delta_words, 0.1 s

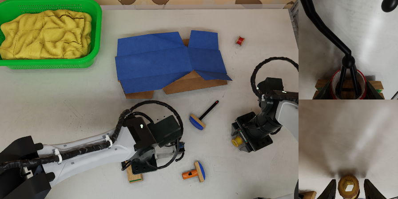R 268 816 213, -23 97 -10, 41 1 -91, 45. L -24 802 154, 2 100 0, 17 0 -98, 49. Camera 834, -1 92 40, 100 1 0

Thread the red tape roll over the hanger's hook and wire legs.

R near 3 tipnear 1 close 45 L right 0 tipaway 0 open 13
